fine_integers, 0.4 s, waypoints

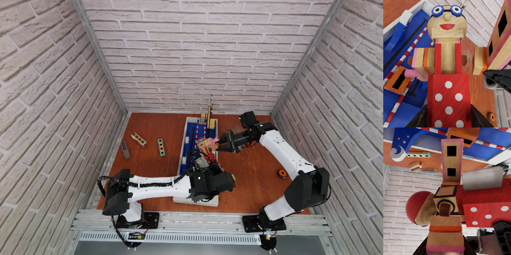R 282 -71 256, -5 86 -51, -99 -13 -11, 31. L 207 -39 220, 84 -18 -51, 20 -78 60, 46. Camera -118 50 890, 63 1 -78, 2 -100 1
28172,-7142,25563,-17280,14217,8677,3106,20654,-3934,21980,22973,6634,11992,4597

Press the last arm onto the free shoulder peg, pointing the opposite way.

28311,-7102,25353,-17314,14213,8703,0,20733,-4037,22189,22892,6703,11956,14
